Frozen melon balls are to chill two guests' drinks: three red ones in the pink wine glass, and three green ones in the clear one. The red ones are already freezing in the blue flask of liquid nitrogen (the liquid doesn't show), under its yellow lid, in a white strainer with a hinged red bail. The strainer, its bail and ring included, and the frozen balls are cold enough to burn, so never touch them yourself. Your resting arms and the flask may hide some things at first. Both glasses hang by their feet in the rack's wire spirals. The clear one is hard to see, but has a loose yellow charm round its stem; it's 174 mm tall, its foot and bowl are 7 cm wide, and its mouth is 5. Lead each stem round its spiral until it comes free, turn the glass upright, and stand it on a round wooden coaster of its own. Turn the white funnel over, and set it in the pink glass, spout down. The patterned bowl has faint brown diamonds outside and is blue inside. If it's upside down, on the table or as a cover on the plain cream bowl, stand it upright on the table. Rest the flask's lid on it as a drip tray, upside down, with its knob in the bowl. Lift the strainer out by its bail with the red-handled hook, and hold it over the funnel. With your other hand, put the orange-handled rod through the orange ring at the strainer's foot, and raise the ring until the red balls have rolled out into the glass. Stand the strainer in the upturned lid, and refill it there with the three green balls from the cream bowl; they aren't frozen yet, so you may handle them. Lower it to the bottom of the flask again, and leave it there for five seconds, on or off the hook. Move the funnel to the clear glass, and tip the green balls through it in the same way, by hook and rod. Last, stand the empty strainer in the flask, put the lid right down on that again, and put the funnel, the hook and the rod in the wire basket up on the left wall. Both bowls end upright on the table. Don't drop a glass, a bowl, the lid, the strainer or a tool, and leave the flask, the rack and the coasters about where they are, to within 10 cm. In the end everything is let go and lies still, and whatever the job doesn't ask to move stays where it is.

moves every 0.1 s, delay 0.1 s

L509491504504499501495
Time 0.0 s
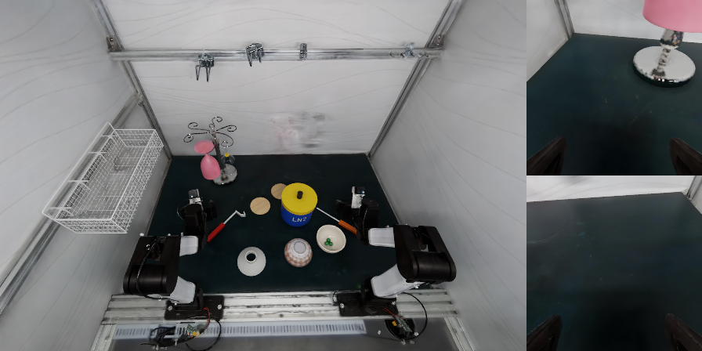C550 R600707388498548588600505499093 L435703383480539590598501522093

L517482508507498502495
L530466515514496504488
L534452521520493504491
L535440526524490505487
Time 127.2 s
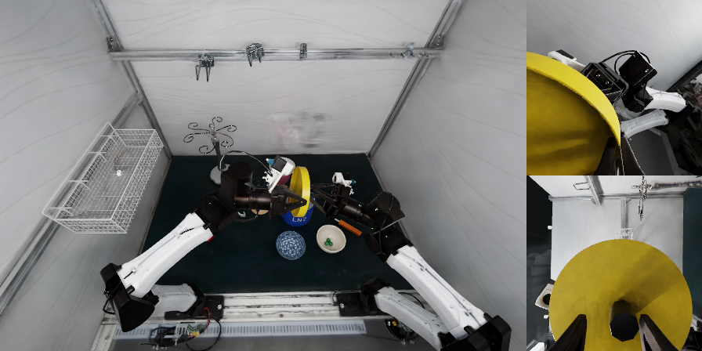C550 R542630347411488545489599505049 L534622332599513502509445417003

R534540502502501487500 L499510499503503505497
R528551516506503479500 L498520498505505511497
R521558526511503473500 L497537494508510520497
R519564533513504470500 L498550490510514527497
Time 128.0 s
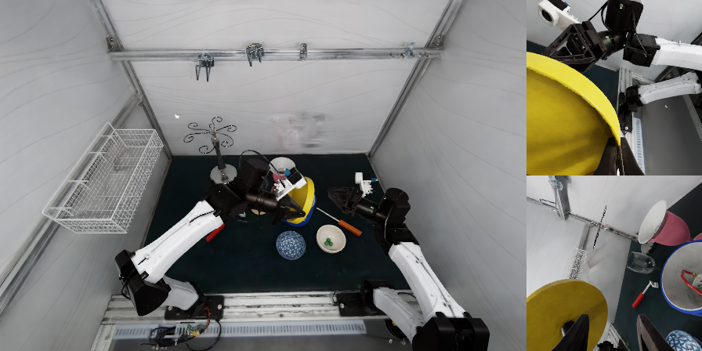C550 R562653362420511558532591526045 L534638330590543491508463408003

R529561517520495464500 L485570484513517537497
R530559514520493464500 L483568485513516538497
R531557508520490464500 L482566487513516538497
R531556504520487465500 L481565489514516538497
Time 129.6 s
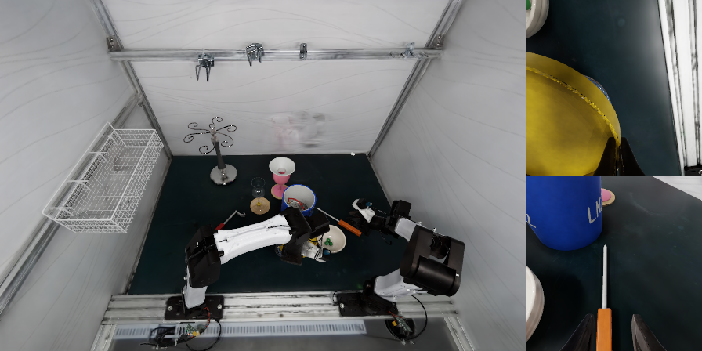C550 R595704368436553556563494578036 L530692320506600501474503404003

R493500493496498507500 L486503498498499507497
R495500495497499506500 L489503498498499506497
R497500497498500504500 L493503498498499504497
L496501498
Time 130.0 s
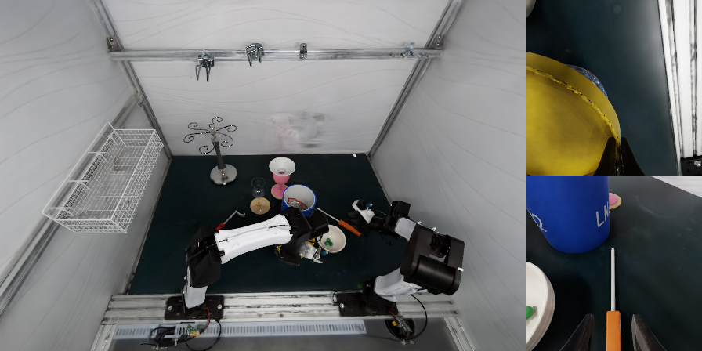C550 R593704366432551553562499579036 L527693320500600500473500404003

hold
hold
hold
hold
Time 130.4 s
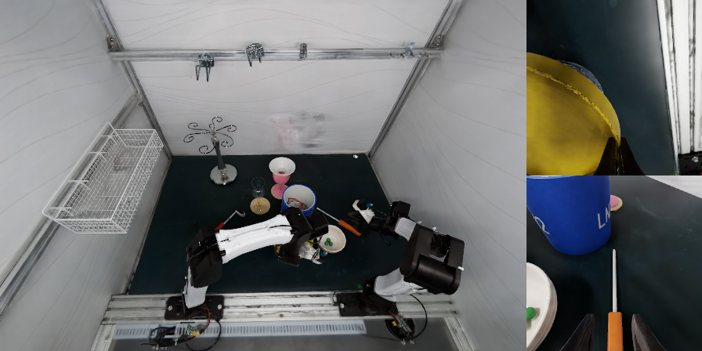C550 R593704366432550553561500579036 L526693319499600499473499404003

R501511501 L501507500
R502522503 L502514500
R501521502 L502521499
R501515500 L501525499
R501505501 L502519500
R501502501 L503511501
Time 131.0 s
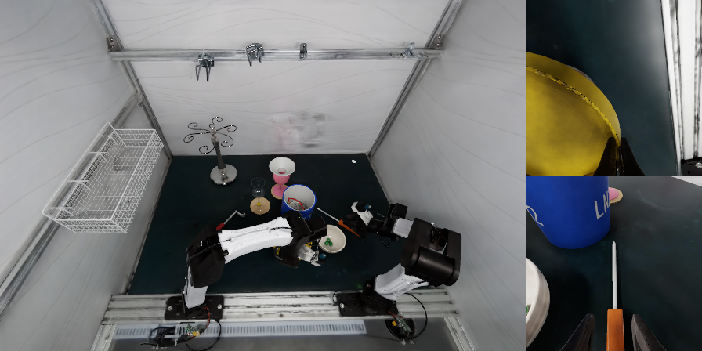C550 R593709366432550553562501579036 L526698319499600499473499404003

R500503500 L504506501
R500503499 L502506500
R499508498 L500506499
R499512499 L500506499
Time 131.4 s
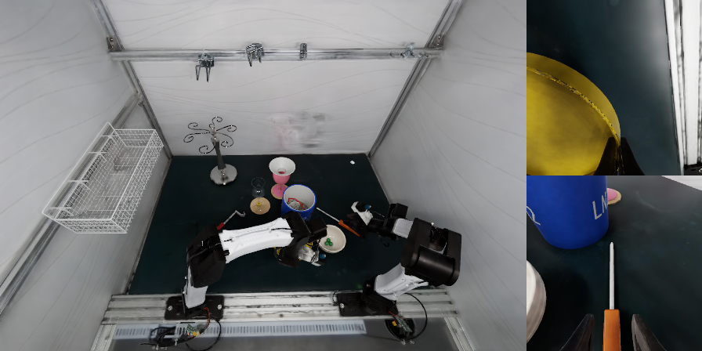C550 R593709367432550554562500579036 L527699320500600500473500404003

R500518499 L499508499
R501521500 L500508499
R501520501 L500512499
R501517502 L501515500
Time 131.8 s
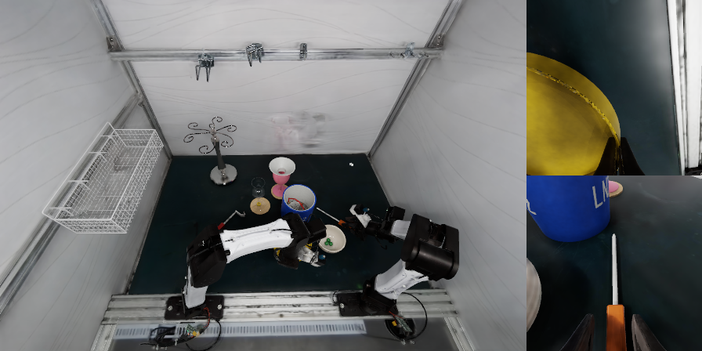C550 R593715366431550553562502579036 L526701319500600500474500403003

R502510503 L501515500
R502504502 L501513500
R501501502501500499464 L502508500
R500501501500500499464 L502505500
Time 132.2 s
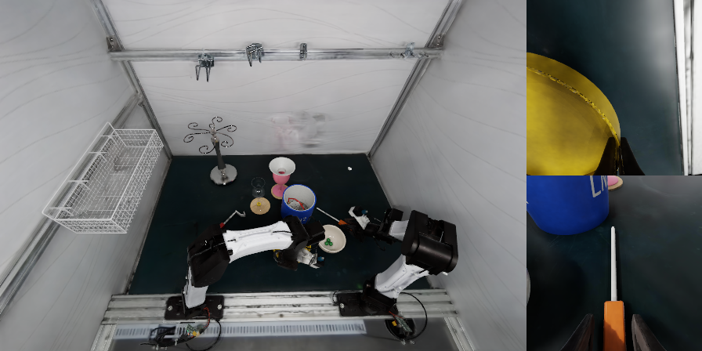C550 R593717367432550553562501579017 L526705319500600500474500403003

R500501500499500499484 L501502500
R500502500499500499483 L500502500
R501502500499500499483 L500502499
R501502500 L499502499500500501514
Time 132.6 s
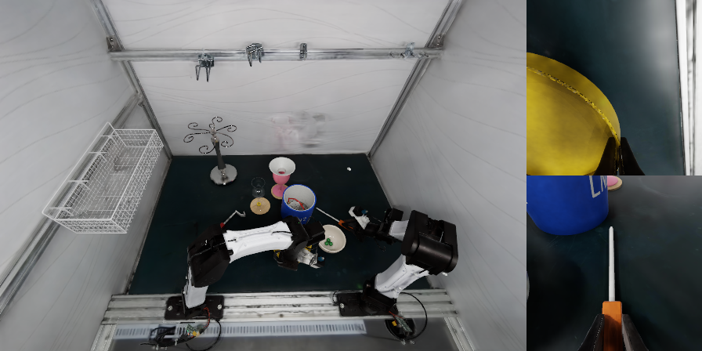C550 R593717367432550553562501578017 L527705320501600500474500403003

L499502499500500501514
L499502500500500501512
L499502500
L499502500
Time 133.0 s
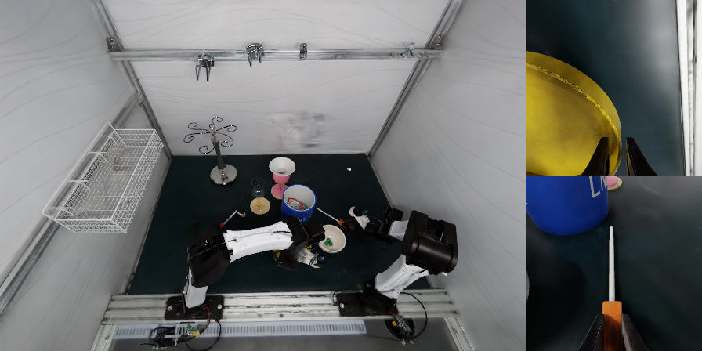C550 R593717367432550553562501578017 L527705320501600500474500403016

hold
L499500500500500501505
L499500500500500501505
hold
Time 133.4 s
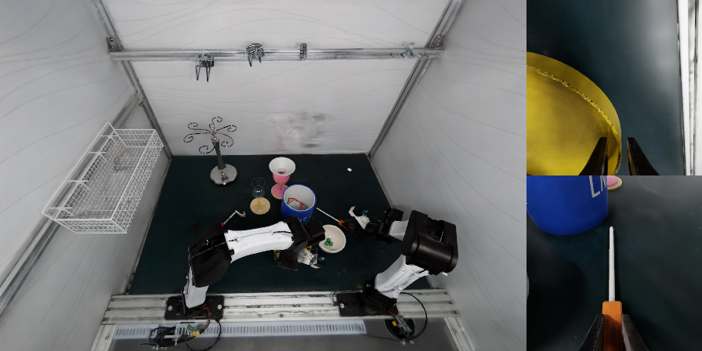C550 R593717367432550553562501578017 L527706320500600500474500403019

hold
hold
hold
L500482500501500498500
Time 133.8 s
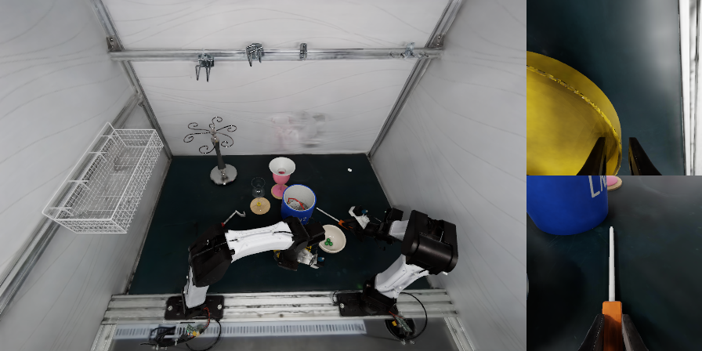C550 R593717367432550553562501578017 L526706320499600500474500403020

L501466500501500497500
L491457504502496495500
L480453508502492493500
L463464515504485487500
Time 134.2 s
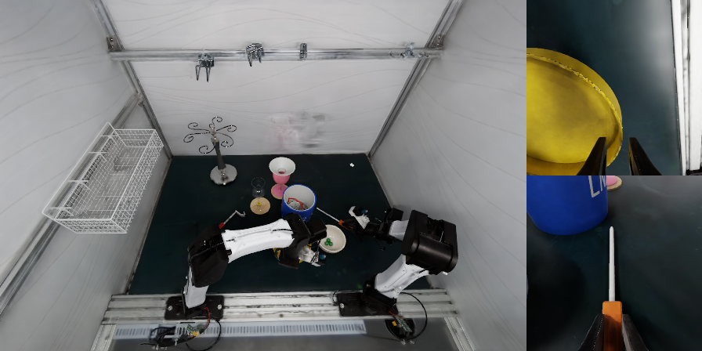C550 R593717367432550553562501578018 L526698320501600501476501403020

L453475524505479480500
L446489528506476476500
L453493532508475473500
L460495534511477471500
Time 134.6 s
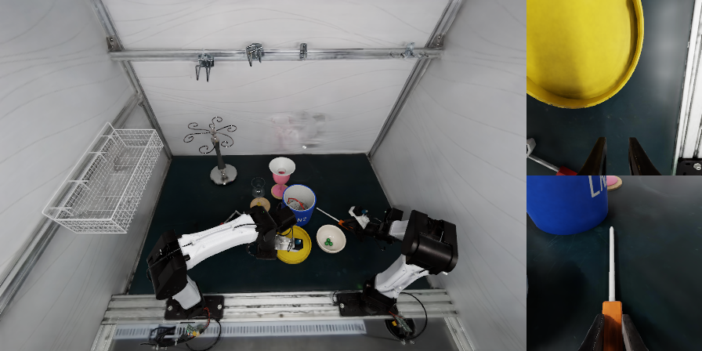C550 R593717367432550553562501579018 L504694327514599507502507400020

L463494536512478470500
L462494537513480470506
L461493539514481471506
L461494539515482472500
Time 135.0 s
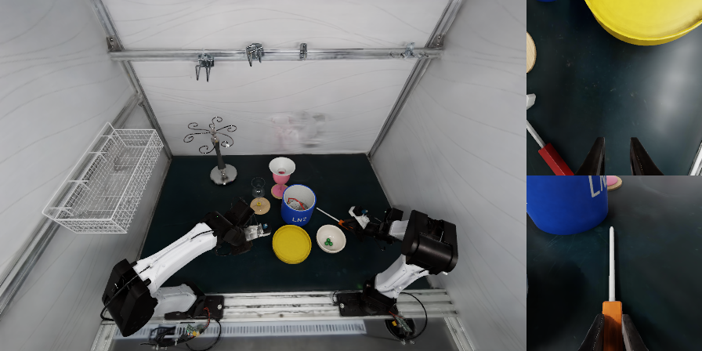C550 R593717367432550553562500579018 L485697336532592522534511407026

L461495538515483472500
L461497537516483473500
L460498538517484473500
L462502538518485474506
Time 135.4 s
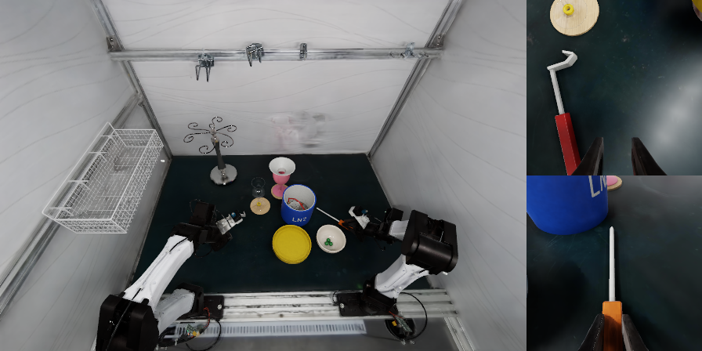C550 R593717367432550553562500579018 L469701344541583537560507420026

L462504539520486475506
L470503535519490479505
L475499532520493483500
L489489526519499490500
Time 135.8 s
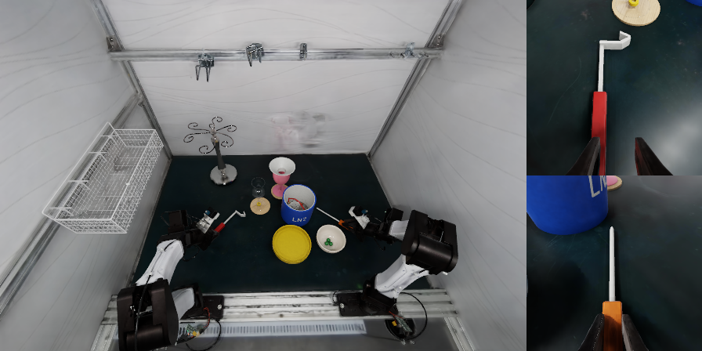C550 R593717367432550553562500579018 L453709352547570554579494439033

L497484520517502495500
L503482514514504498500
L504485510511504498500
L504488507509504499500
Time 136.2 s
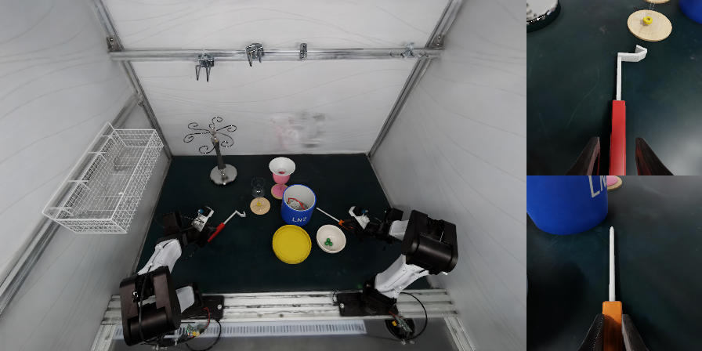C550 R593717367432550553562500579018 L452708356548564560580496440033

L504489506508503499500
L503492504506503499500
L502494502504502500500
L501496501503501500500
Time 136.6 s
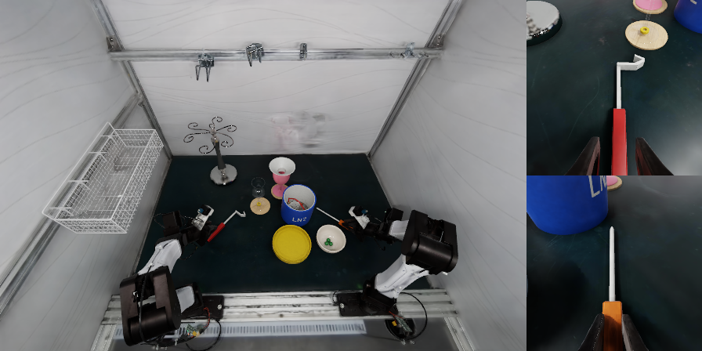C550 R593717367432550553562500579018 L453706357551559562578498438033

hold
hold
hold
hold
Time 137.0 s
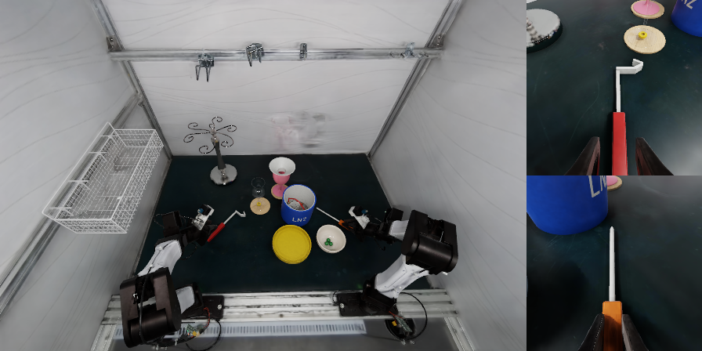C550 R593717367432550553562500579017 L453705357551558563578499437033

hold
R500487501 L500511497
R501475502501500500490 L501521495
R499458503 L501520496
R495442504504499501490 L499512500
R491430512508498501490 L498501505
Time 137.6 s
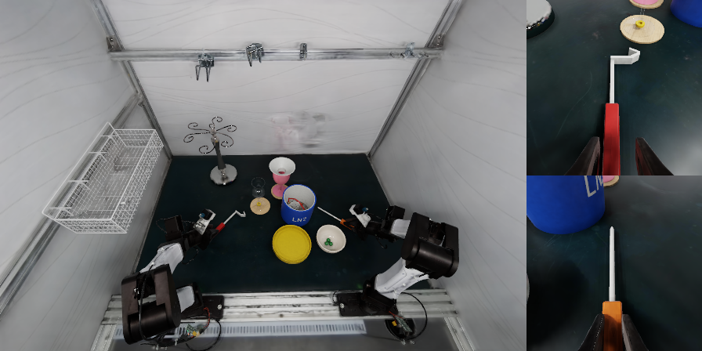C550 R595712368435554554563499577017 L454711355552559562578498437033

R488426518509498501490 L498499505
R484426523511497502490 L498500503
R483424525514498501490 L499501501
R480420523516498502490 L499506501
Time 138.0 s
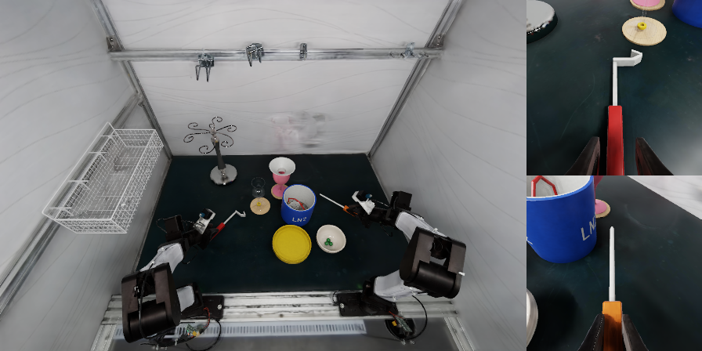C550 R593693375437552558562488578018 L453710356551558563578499437033

R478416520518498502490 L499510501
R479425515517497503490 L499517501
R481437509515496504490 L499521499
R486456504511496504490 L499520500
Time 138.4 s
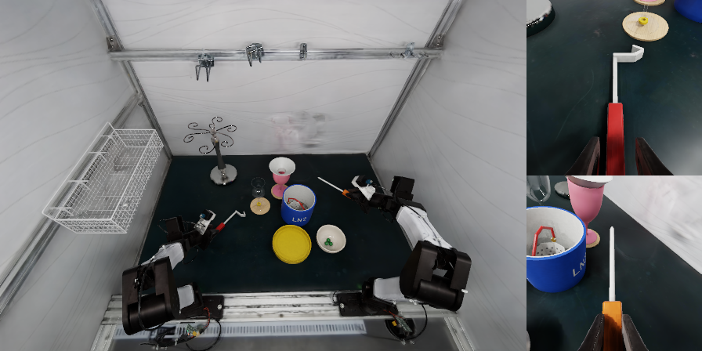C550 R589676381438545564561478576018 L454715356552559562578498437033

R489468500508496504490 L498515502
R491472499508496503490 L498507504503499502500
R492472499508496503490 L497501504503499502500
R491472499508496502490 L498499503502499502467
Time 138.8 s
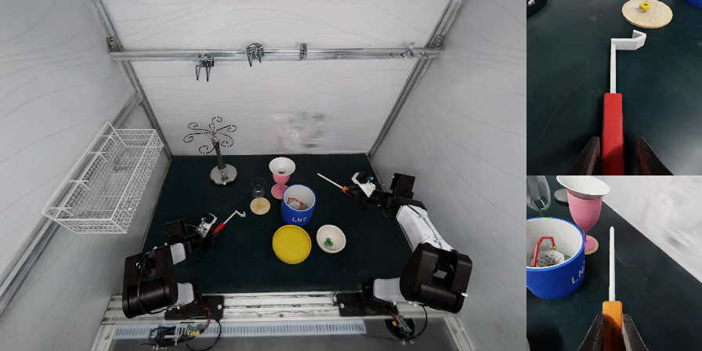C550 R588674381437545564562479576018 L454719356552559562578498437033

R491473499508496502490 L498500501500499501467
R492475498508496502490 L499501500499499501483
R493482498506496502490 L499501500499499501483
R495491499503497502490 L499501500499499501483
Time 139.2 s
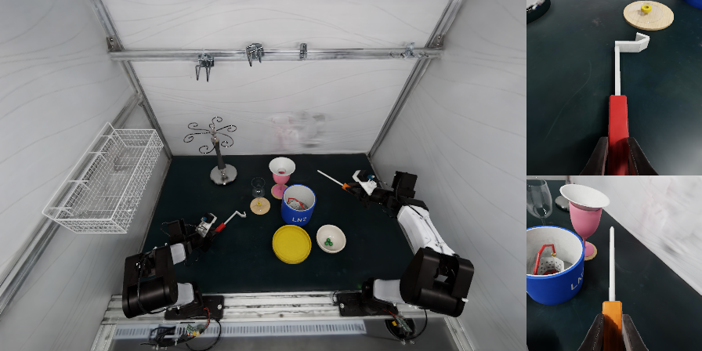C550 R587668381436541565561475575018 L453719356551558563578499437017

R497497500 L498501500
L498501500
L498501500
R501502501
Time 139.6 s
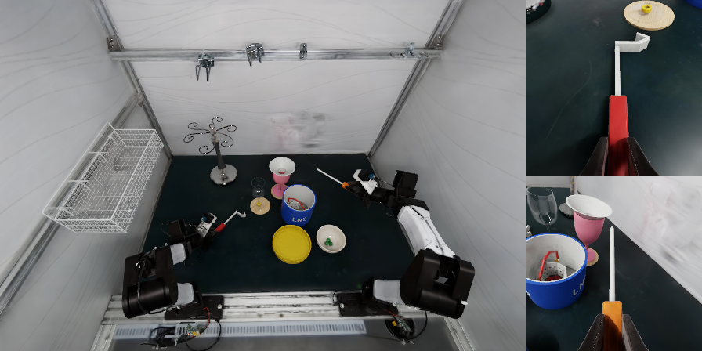C550 R586667381434539564560475576018 L453719356551559563578500437017

R501502501
R501502501
R501502501
R501502501
R501502501
R501502500
R501502500
R501502500
R501502500
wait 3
L500489500
L500477501501501500490
L500462501
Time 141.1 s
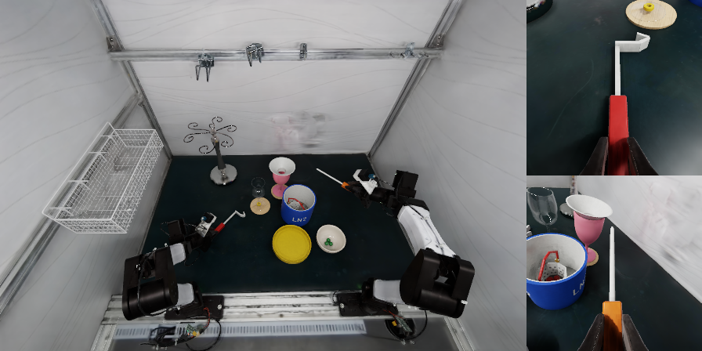C550 R586667381434539564560475576018 L452717356549561563579499439017

L503449501503502499490
L507444495504504502490
L511445487505505504490
L516450476506506508490
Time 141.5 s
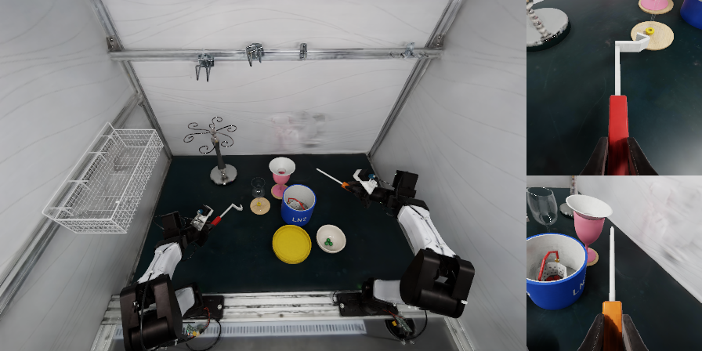C550 R586667381434539564560475576018 L451703357546560566580505440017

L518453470508507511490
L519454469509507514490
L519454471510507516490
L524456477512506518490
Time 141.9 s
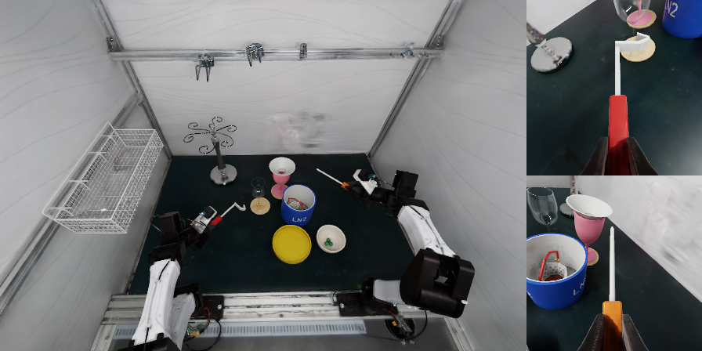C550 R586667381434539564560475576018 L457686347541559569573524436017

L526458482513505519490
L530462492515503520490
L529463503518500521490
L529466512521497521490
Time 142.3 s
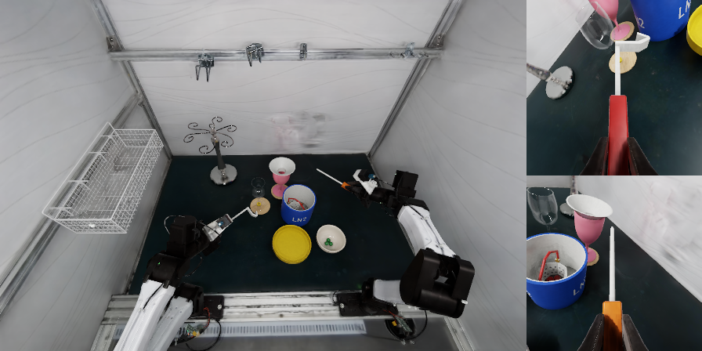C550 R586667381434539564560475576018 L470675339539559571554548430017

L529465519524495521490
L531461525527494519490
L534455527529495516490
L538450527530497514490
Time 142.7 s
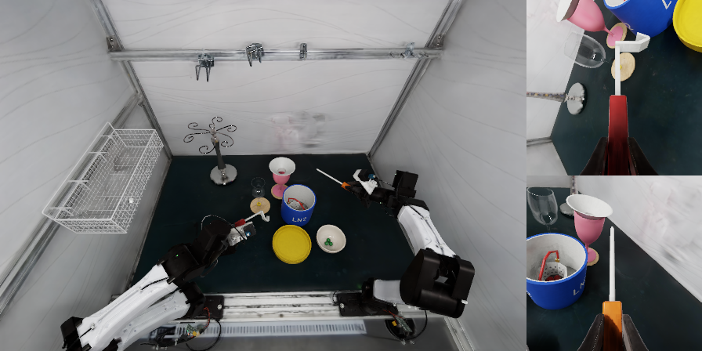C550 R586667381434539564560475576018 L482673341527558577531571437017

L542449525529499513490
L546450522528501514490
L547451520528502514490
L549451518527503514490
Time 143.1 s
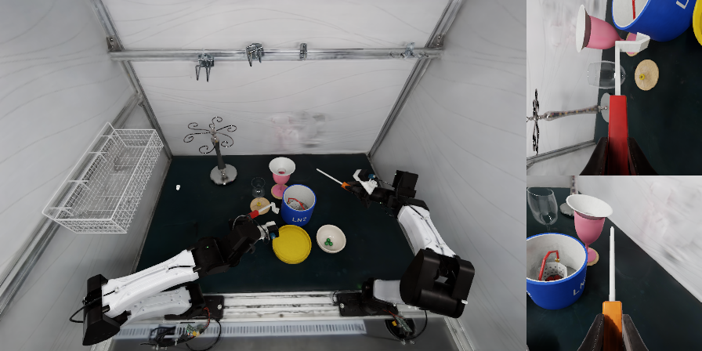C550 R586667381434539564560475576018 L495666346518545587507588453017

L550453517526504514490
L549461515525504514490
L547469514523505513490
L534485510518503507490
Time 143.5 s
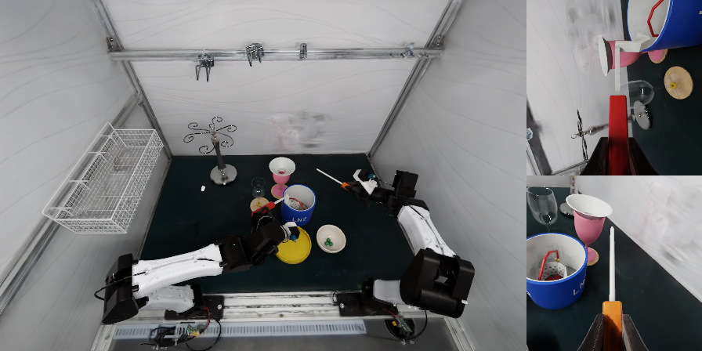C550 R586667381434539564560475576018 L508662350516533593485594469017

L523497507513502501490
L513502504510501495490
L509507502507501494490
L509501501505501493490
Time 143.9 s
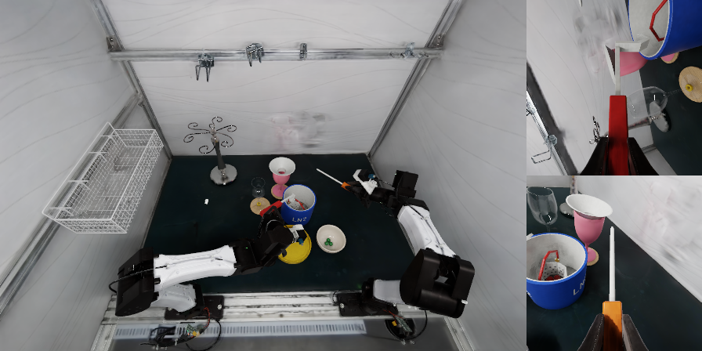C550 R586667381434539564560475576018 L513666352515525596474594480017

L509493501504501492490
L509489500504501491490
L508490500503501492490
L508492500503502493490
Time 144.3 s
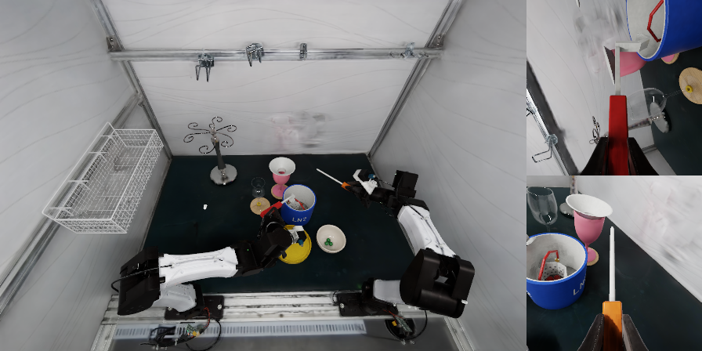C550 R586667381434539564560475576018 L513666352515523596476595481017

L507493500502502493490
L507494500502502494490
L506496500501502495490
L505498500501501497490
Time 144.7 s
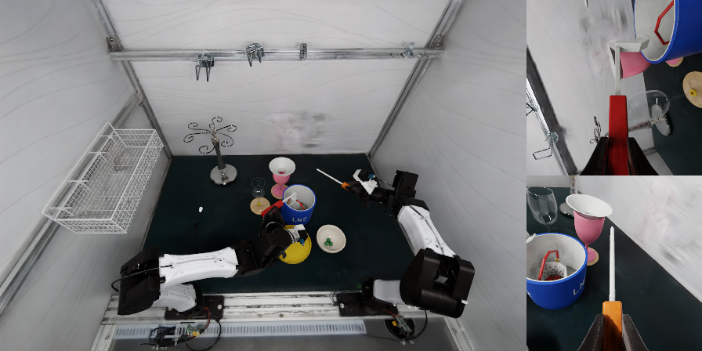C550 R586667381434539564560475576018 L514664352516521597479596483017

L503499499
hold
hold
hold
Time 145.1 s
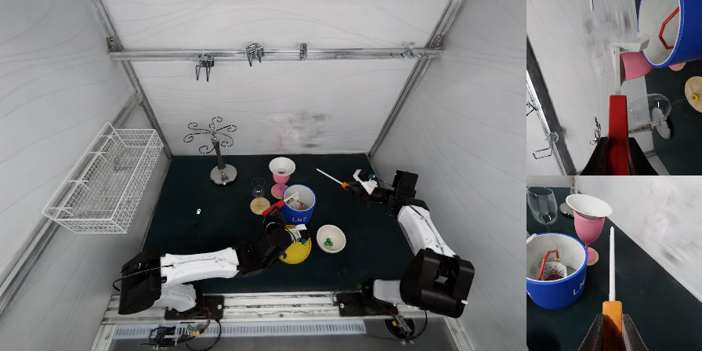C550 R586667381434539564560475576018 L515664352517519597481597484017

hold
L498509502
L496517503499499501490
L496515503
L499508502
L499499502
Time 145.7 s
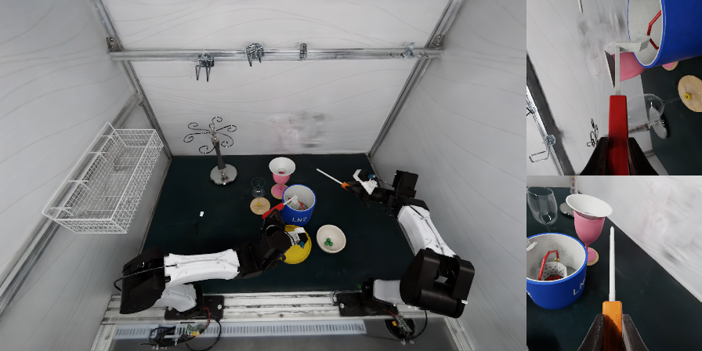C550 R586667381434539564560475576018 L515668352517521596478596483017

L499497503
L499498502
L499498502
L499503502
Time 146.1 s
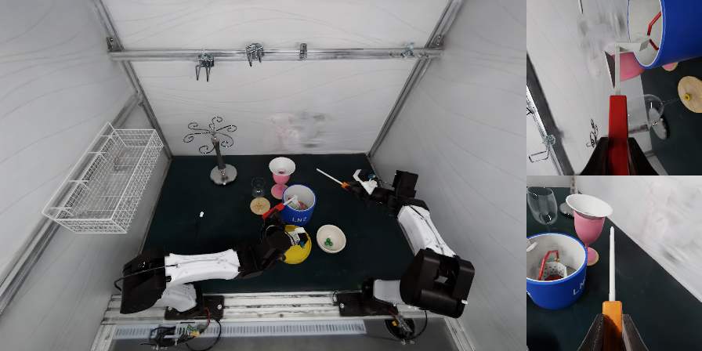C550 R586667381434539564560475576018 L515668352518521596479596483017

L499507502
L499516502
L498523502
L498526502
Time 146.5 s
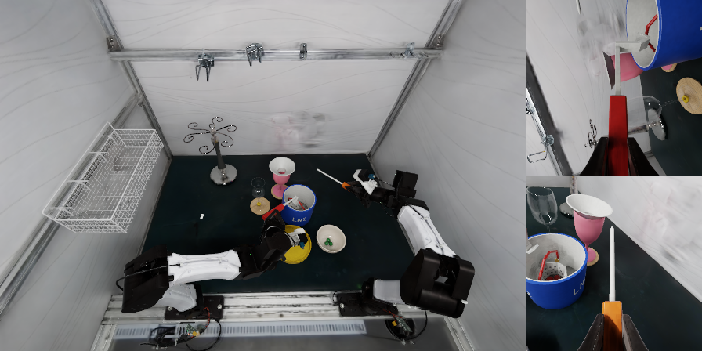C550 R586667381434539564560475576018 L515672352517521596479596483017

L499525502
L500518502501499497490
L500513502501499496490
L500505502501499496490
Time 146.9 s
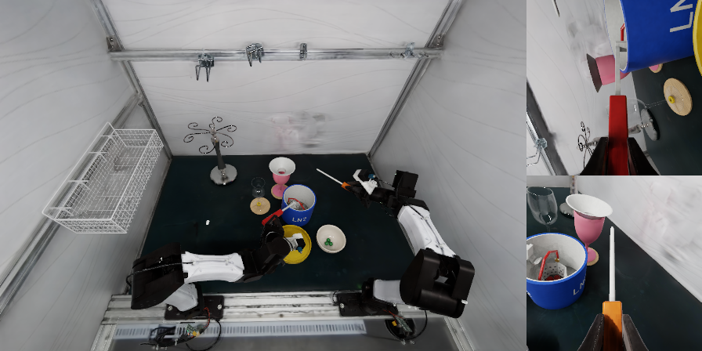C550 R586667381434539564560475576018 L515680352517522596478596482017

L500501502501499497490
L499499502
L499500501
L502499504
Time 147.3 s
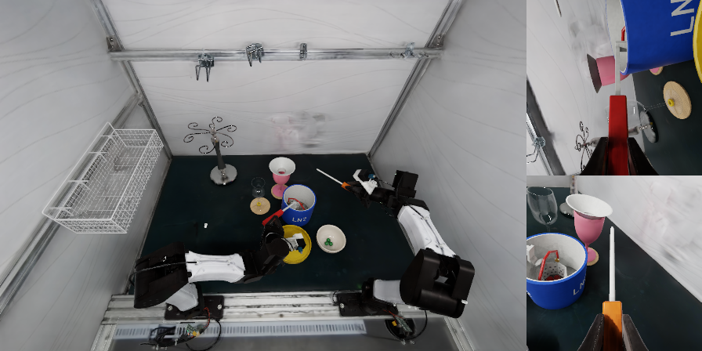C550 R586667381434539564560475576018 L515680352518520596480597483017

L505498506500500499490
L508497509
L512494511
L513491511
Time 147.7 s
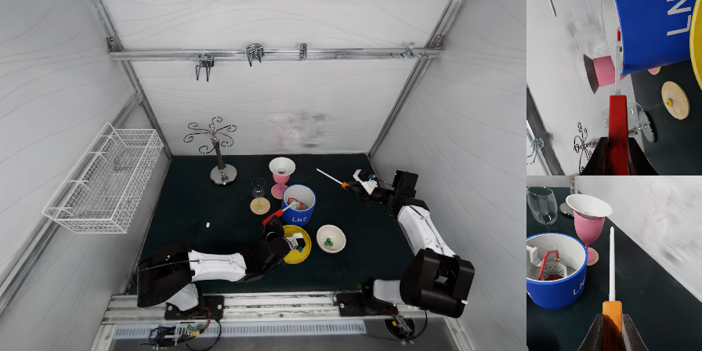C550 R586667381434539564560475576018 L516682354517521596479596482017

L512491510
L507494505
L504497501
L504493498504501499490
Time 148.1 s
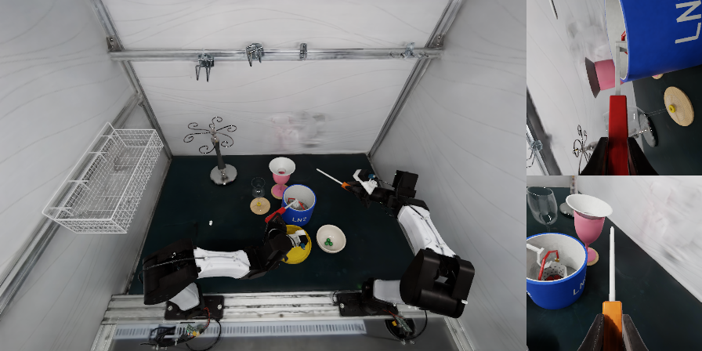C550 R586667381434539564560475576018 L518681356517521596481597483017

L505491497507502498490
L504486497509501496490
L502483498510501494490
L501470500508500494490
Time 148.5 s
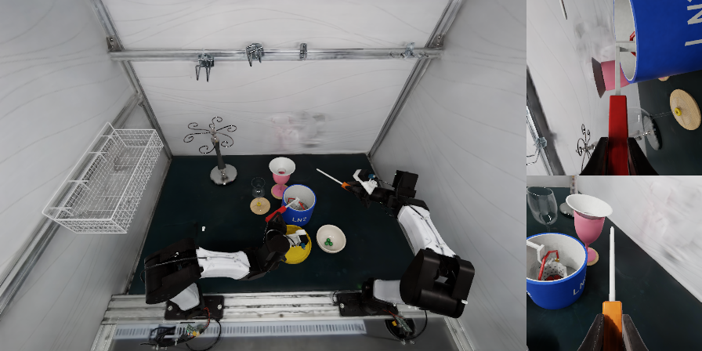C550 R586667381434539564560475576018 L518679356519514597484598489017

L500459502506499494490
L499454502504499496490
L498446502503499496490
L498442500503500496490
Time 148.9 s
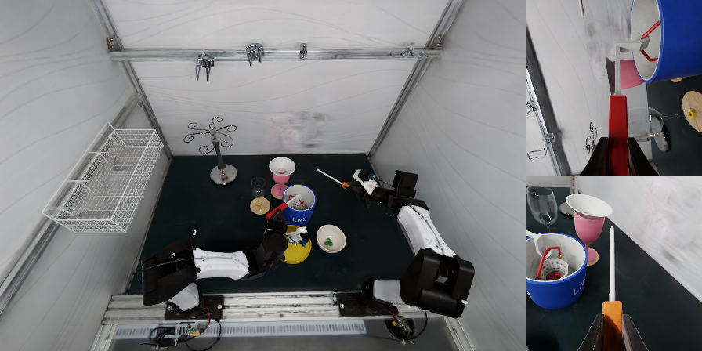C550 R586667381434539564560475576018 L519671356520510598487599493017

L497445499
L497450499
L497453499
L496457499
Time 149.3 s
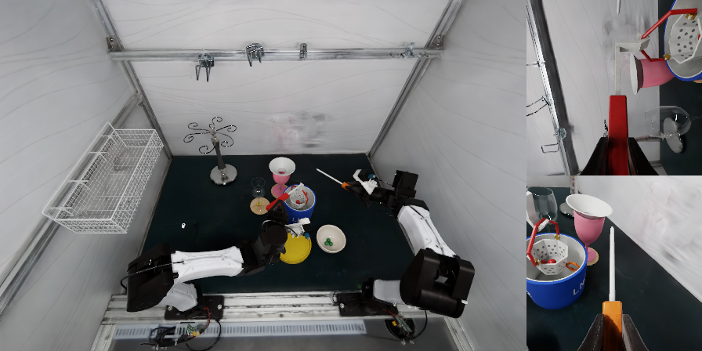C550 R586667381434539564560475576018 L519656356520508598490599494017

L496460498
L495462498
L495463498
L495466498
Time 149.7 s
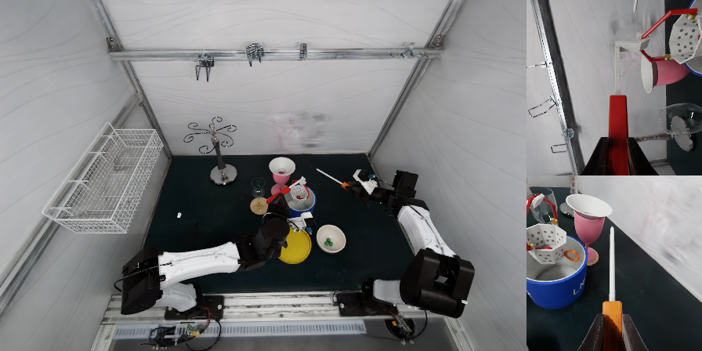C550 R586667381434539564560475576018 L519648356520509598488599493017

L495468498
L495477499500499498490
L496485499
L496491500500499497490
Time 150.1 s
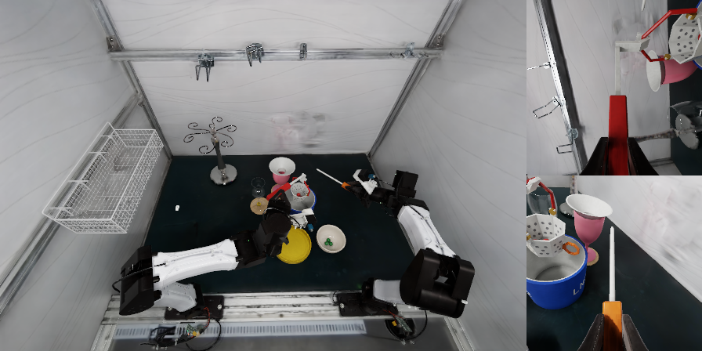C550 R586667381434539564560475576018 L519645356520510598486599493017

L497493500501498495490
L498494501501498495490
L498494501501498495490
L498494501501498495490
